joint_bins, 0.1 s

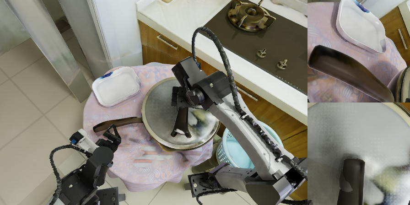R joints 23 80 83 -76 13 35, 277 -172 231, 36 -9 -93, -24 -97 0, 93. L joints -47 34 20 -23 -35 -73, 221 149 146, 87 -10 -49, 30 -68 67, 93. Camera 2 -6 843, 42 -5 -91, -15 -99 -1

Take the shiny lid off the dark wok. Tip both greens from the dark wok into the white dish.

129 130 128 128 128 130 255 117 148 122 152 112 113 255
